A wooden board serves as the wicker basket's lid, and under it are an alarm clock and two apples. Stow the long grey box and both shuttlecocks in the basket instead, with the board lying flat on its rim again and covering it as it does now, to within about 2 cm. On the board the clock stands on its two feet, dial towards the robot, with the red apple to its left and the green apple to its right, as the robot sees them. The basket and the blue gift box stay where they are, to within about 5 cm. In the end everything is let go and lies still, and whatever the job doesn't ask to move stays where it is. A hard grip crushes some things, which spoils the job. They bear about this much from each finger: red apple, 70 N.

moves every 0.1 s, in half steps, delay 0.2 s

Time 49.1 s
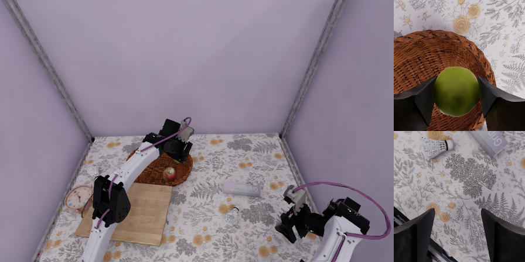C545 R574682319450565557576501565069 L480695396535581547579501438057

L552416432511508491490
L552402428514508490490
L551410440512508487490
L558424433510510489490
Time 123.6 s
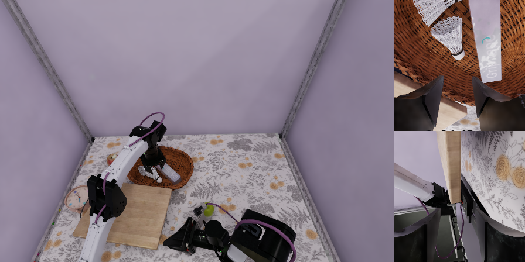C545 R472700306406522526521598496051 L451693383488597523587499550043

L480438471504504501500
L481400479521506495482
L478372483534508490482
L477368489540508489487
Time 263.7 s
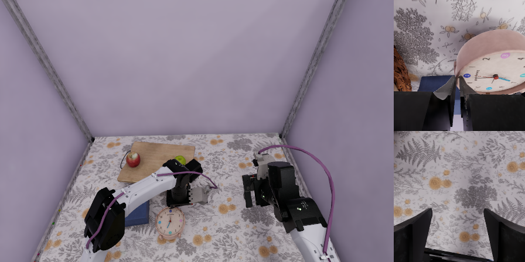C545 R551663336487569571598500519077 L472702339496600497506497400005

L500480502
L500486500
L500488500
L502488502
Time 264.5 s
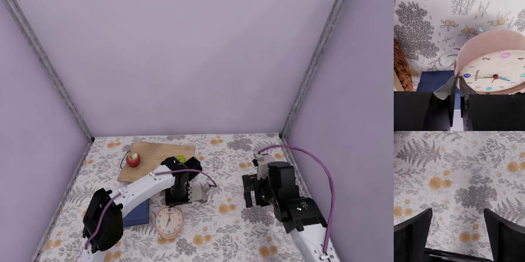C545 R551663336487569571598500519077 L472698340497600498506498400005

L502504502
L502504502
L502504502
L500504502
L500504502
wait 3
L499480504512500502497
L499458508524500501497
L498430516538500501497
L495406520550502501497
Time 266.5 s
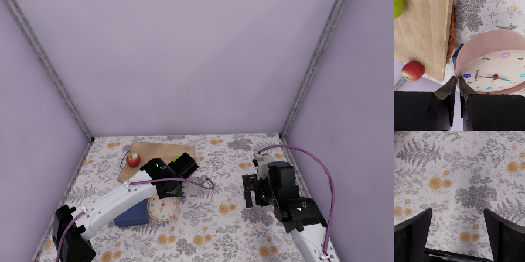C545 R551663336487569571598500519077 L467672347495589546504546411005

L479430580570502506497
L480432588572502506497
L477436596572500504497
L474436601574498502497
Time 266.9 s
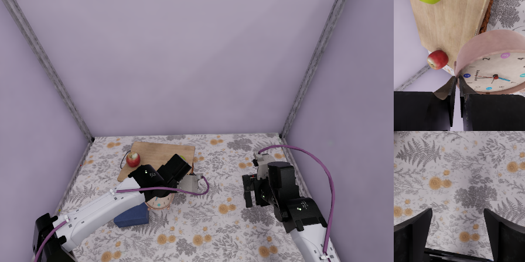C545 R551663336487569571598500519077 L463666353495577564500564423005

L475436606577498500497
L479436610577498498497
L480440612579498497497
L480442614579498497497
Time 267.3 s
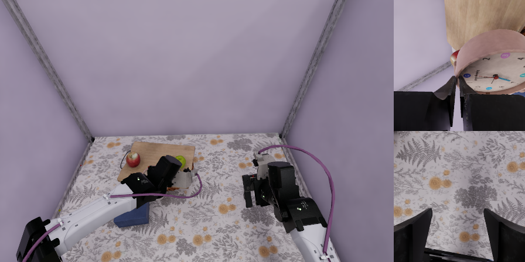C545 R551663336487569571598500519077 L458664365495558581496581442005

L490444589567498495497
L492452588563498495497
L496466584557500494497
L497478568549500495497
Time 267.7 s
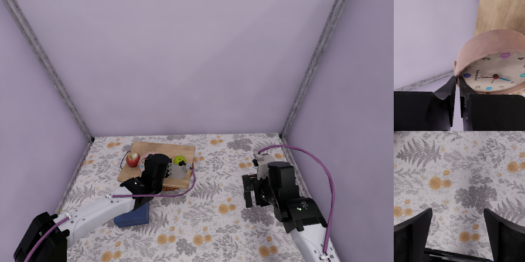C545 R551663336487569571598500519077 L453662378495536593494593464005

L500486546537500495497
L507480521527502494497
L515482510523502491497
L513494506519502491497
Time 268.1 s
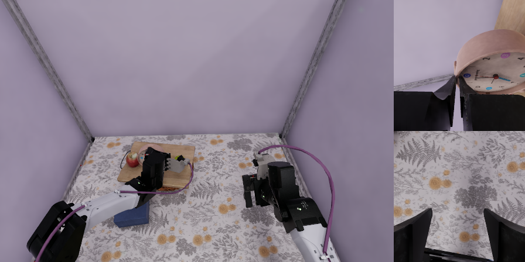C545 R551663336487569571598500519077 L451662387494521598493597479005

L512512502517502492497
L512528502513502494497
L512524502513502496497
L514522504513502496497
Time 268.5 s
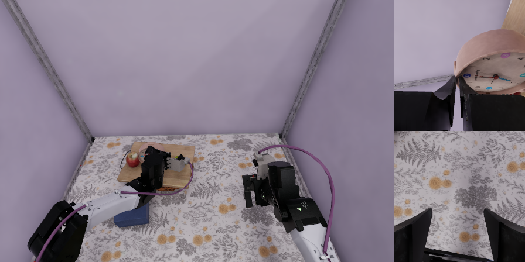C545 R551663336487569571598500519077 L451662387495518598494598482005

L514514504513502494497
L514508504515502492497
L512512502513502492497
L512514502513502494497
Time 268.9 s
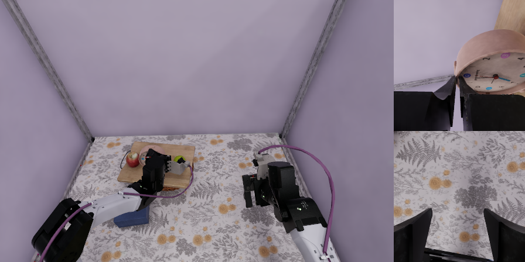C545 R551663336487569571598500519077 L451666387495518598494598481005

L512512502513502494497
L514516502511502495497
L512520502511502495497
L512520502509502495497
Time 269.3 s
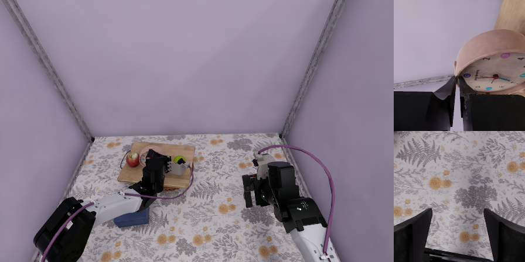C545 R551663336487569571598500519077 L451667387495516599495598484005

L512520500508502497497
L512520500506502497497
L510520499506502497497
L510520499
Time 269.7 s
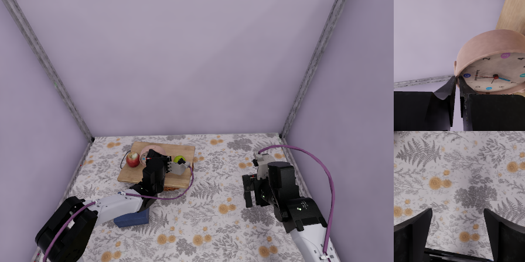C545 R551663336487569571598500519077 L451667388495515599495599485005

L510520499
L510518499
L506516499
L502516498
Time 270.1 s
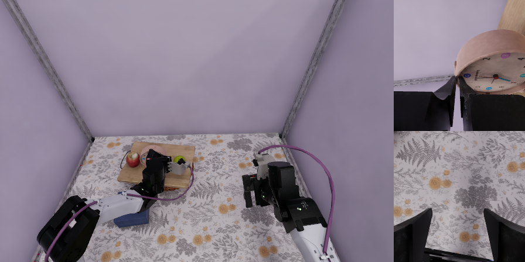C545 R551663336487569571598500519077 L452667388495511599497599489005

L502516498
L502514500
L502514500494500501497
L502514500494500501497
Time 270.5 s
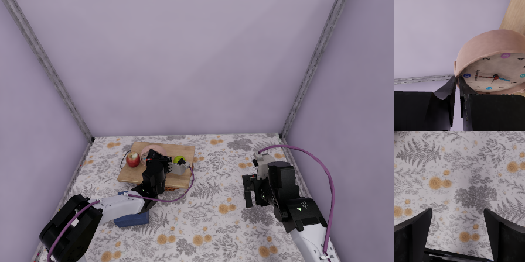C545 R551663336487569571598500519077 L452667388495510599497599490005

L502514500494500501497
L502514500494500501497
L502514500494500501497
L502514500494500501497
L500514500494500501497
L500512500
L500512500
L500512498
L500512498
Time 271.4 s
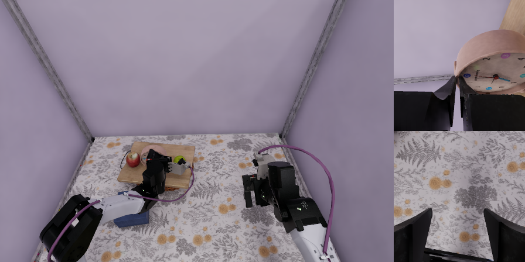C545 R551663336487569571598500519077 L452667388495510599497599490005

L500510498
L500510498
L500510498
L500510498
L500510498
L500510498
L500510498
L500510498
L500510498
L500510498
L498510500498502498497
L494510501497502495497
L496510499
L496510499
L500510498497502495514
L498510500497502495506
L500510498
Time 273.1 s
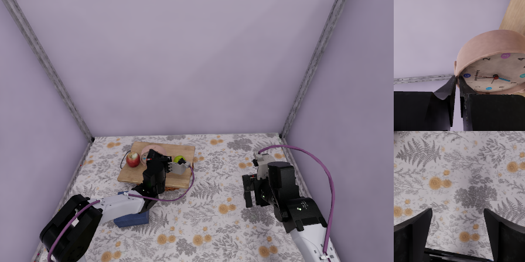C545 R551663336487569571598500519077 L452667388494510599498599490005

L498502500500502498495
hold
hold
hold
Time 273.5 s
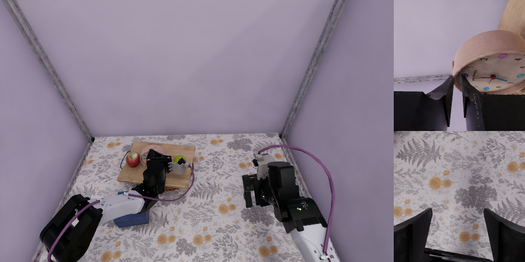C545 R551663336487569571598500519077 L452668388494511599500599489011

L500498500
L500494500
L500488500
L500482500
L500480500500502500506
L500478500500502500506
L500478500502504500509
L500474500
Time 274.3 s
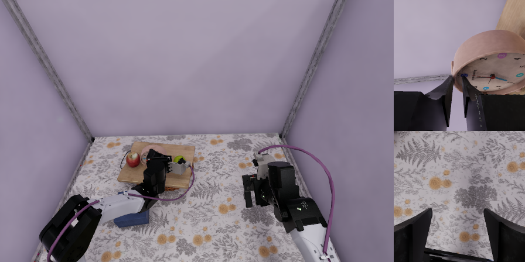C545 R551663336487569571598500519077 L452668388494513599499599487015

L500472500504502499507
L500470500506502497500
L500468500506502497500
L500470500506502497500
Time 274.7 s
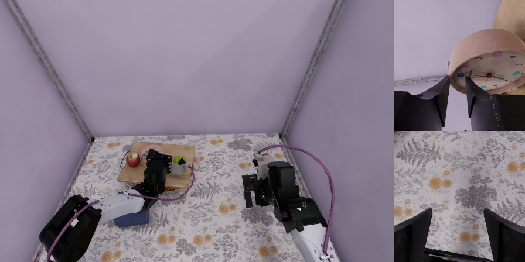C545 R551663336487569571598500519077 L452669388494515599498599485023

L500472502508502497500
L500472502508502497500
L500472502508502497500
L500474502508500497500
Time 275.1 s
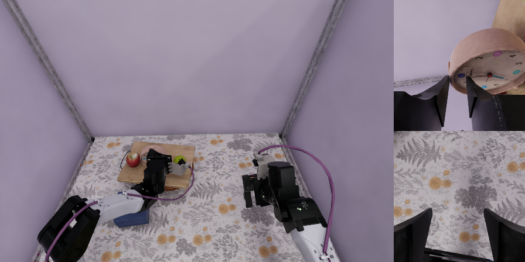C545 R551663336487569571598500519077 L452669387495516599497599484025

L498474502508500497500
L496474501508498497500
L496476501508498497500
L494476501508498497500
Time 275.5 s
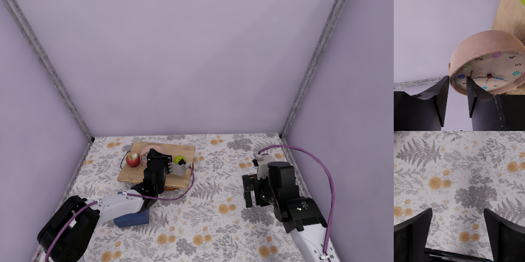C545 R551663336487569571598500519077 L453669388497516599497599484025

L494476501508498497500
L494476501508498497500
L496480499506498497500
L498490500
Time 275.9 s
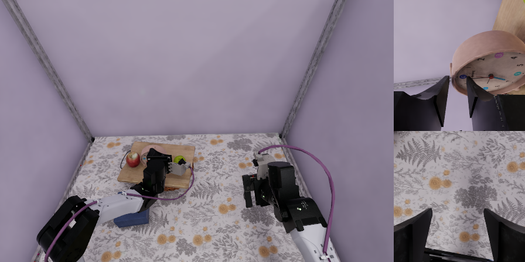C545 R551663336487569571598500519077 L452668388497515599498599485025

hold
hold
hold
L500504500
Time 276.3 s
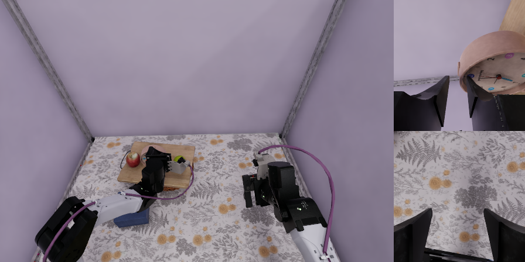C545 R551663336487569571598500519077 L452666388497512599499599488025

L500504500
L500504500
L500504500
L500504500
L500504500
L500504500
L500504500500500502507
L500504500500500502507
L500504500500500502505
L500504500
hold
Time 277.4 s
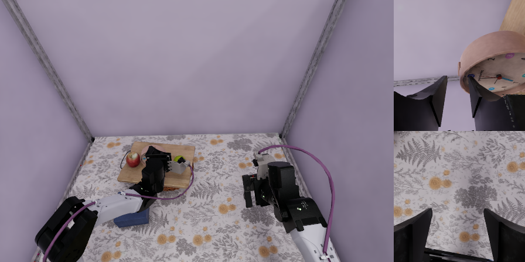C545 R551663336487569571598500519077 L452666388497512599499599488032

hold
L505504497
L509504493
L509502491500498500500
L512502487500496500500
L510502485500494500500
L510502483500494502500
L508502483500492502500
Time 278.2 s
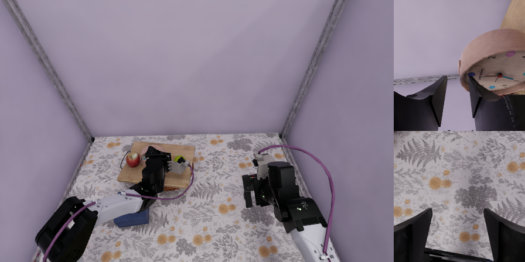C545 R551663336487569571598500519077 L452665387495512599499599488032

L504502484500490502500
L502502482500490502500
L502500482500490502500
L504502486500492500500
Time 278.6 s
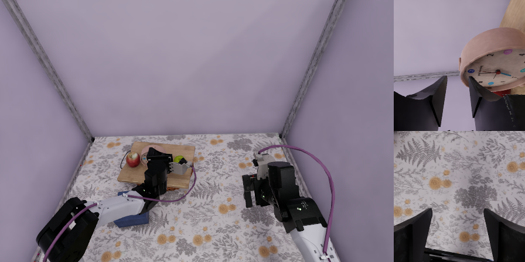C545 R551663336487569571598500519077 L453665385491511599498599489032

L503502490
L503504494
L503504496
L505504497
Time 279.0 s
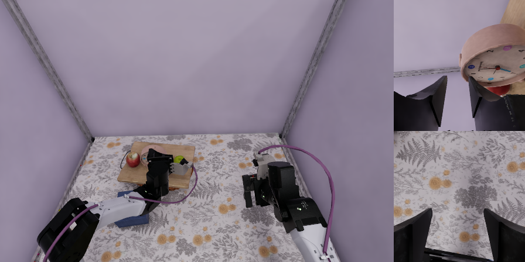C545 R551663336487569571598500519077 L453665383488511599498599489032

L506504497
L506504497
L504504499
L502504500
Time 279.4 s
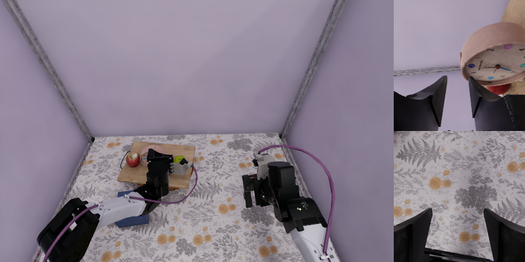C545 R551663336487569571598500519077 L453665383487511599498599489032

hold
hold
hold
hold
L507502491500498502500
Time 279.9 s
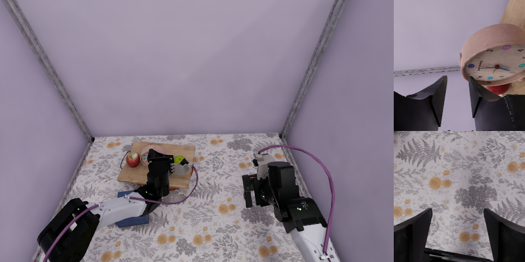C545 R551663336487569571598500519077 L453665383488511599498599489032

L513500482500494502500
L511494461
L507488447
L491478430
